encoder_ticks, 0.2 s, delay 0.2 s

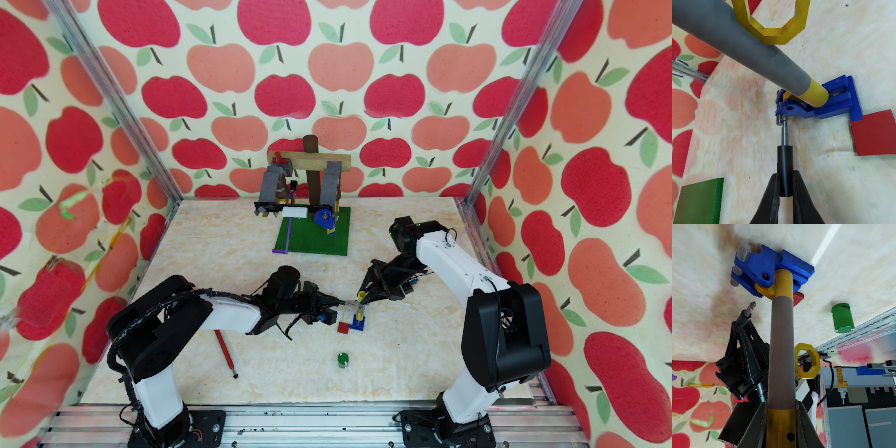R joints 14 99 75 -72 -44 83, 255 -124 143, -22 66 -72, -95 -30 1, 20. L joints -41 110 44 32 28 67, 287 -46 47, 26 -83 -49, -72 17 -67, 11. Camera -59 -56 798, 65 0 -76, 0 -100 0
2202,3169,2900,1228,1546,2997,20,1579,3299,2549,2414,2365,2811,11

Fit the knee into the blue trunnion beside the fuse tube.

2202,3169,2900,1228,1546,2997,0,1564,3315,2559,2412,2349,2803,0
